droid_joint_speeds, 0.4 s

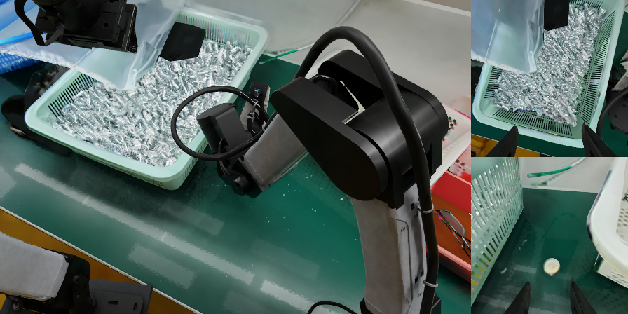R joints 45 117 47 30 48 33, 389 -19 27, 88 -16 -44, -19 -98 -2, 37. L joints -7 80 92 -75 0 -1, 310 196 275, 45 -5 -89, -9 -100 1, 62. Camera -105 -29 611, 57 6 -82, 10 -99 0

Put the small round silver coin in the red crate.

[0.00, 0.01, 0.01, -0.01, 0.00, -0.01, 0.58, 0.00, 0.00, 0.00, 0.00, 0.00, 0.00, 0.33]
